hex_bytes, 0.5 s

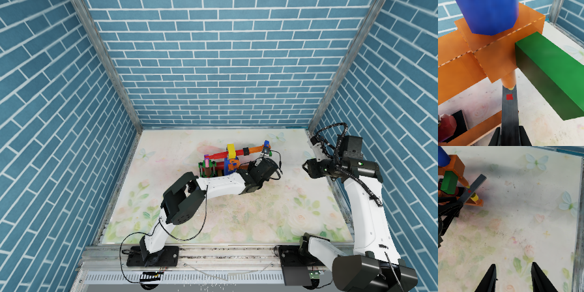R 355 602 399, -15 79 60, 97 0 24, 34. L 199 710 482, 34 50 80, 92 0 -39, 17. Camera 861, 0 77 64, 100 1 0

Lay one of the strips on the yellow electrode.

800800800800800800A317C87F6821800800800FFF
